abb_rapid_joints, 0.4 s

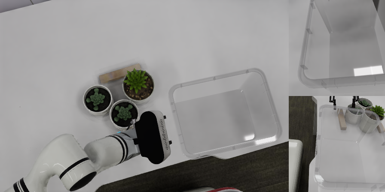R joints -2 75 -82 -61 96 86 236, 246 -375 186, 19 54 -82, 98 -3 21, 44. L joints -35 -107 140 93 -40 -50 29, 258 -47 128, 17 -55 -82, -98 1 -20, 57. Camera 152 25 986, 23 -6 -97, -23 -97 0
T_ROB_R: MoveAbsJ [-1.7,74.6,-82.1,-61.2,95.8,86.4,236.2], vmax, fine, tool0;
T_ROB_R: g_MoveTo 43.9;
T_ROB_L: MoveAbsJ [-34.6,-107.0,139.6,93.3,-40.4,-49.6,29.4], vmax, fine, tool0;
T_ROB_L: g_MoveTo 57.4;

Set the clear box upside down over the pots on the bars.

T_ROB_R: MoveAbsJ [-1.2,75.8,-83.0,-60.0,95.2,85.3,235.3], vmax, fine, tool0;
T_ROB_R: g_MoveTo 63.2;
T_ROB_L: MoveAbsJ [-34.6,-107.9,139.9,91.7,-40.1,-48.9,29.9], vmax, fine, tool0;
T_ROB_L: g_MoveTo 63.6;
